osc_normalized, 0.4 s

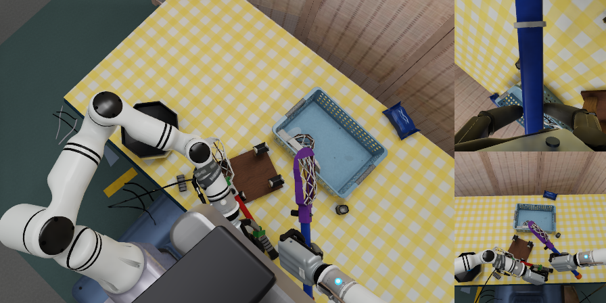R 327 -179 208, 60 -13 -79, -46 75 -47, 21, tips -10 80 127, -9 125 135, -15 89 80, -33 88 75, -52 93 72. L 270 -77 142, 61 -39 -69, -71 -65 -26, 14, tips -7 81 127, -5 121 134, 5 90 80, 22 91 75, 41 97 72. Camera 210 -18 1110, 17 16 -97, 67 -74 0

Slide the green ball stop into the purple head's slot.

[0.000, 0.000, 0.000, 0.000, 0.000, 0.000, 1.00, 0.000, 0.000, 0.000, 0.000, 0.000, 0.000, 0.000, 0.000, 0.000, 0.000, 0.000, 0.000, 0.000, 0.000, 0.000, 0.071, 0.033, 0.140, -0.108, -0.428, -0.073, 1.00, 0.000, 0.000, 0.000, 0.000, 0.000, 0.000, 0.000, 0.000, 0.000, 0.000, 0.000, 0.000, 0.000, 0.000, 0.000]
